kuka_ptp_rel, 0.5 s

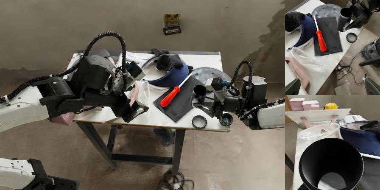R joints 14 114 47 37 -57 -26, 375 -119 80, 26 93 -28, 96 -27 1, 49. L joints -43 76 59 -24 6 2, 273 81 201, 47 -58 -66, -75 -66 5, 94. Camera -58 -43 710, 55 17 -82, 18 -98 -9

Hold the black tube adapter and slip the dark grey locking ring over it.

R: PTP_REL {A1 -3.65, A2 1.48, A3 4.72, A4 -10.43, A5 -4.94, A6 -8.06}
R: GRIP(38.6)
L: PTP_REL {A1 -3.60, A2 8.77, A3 0.47, A4 10.59, A5 2.01, A6 2.51}
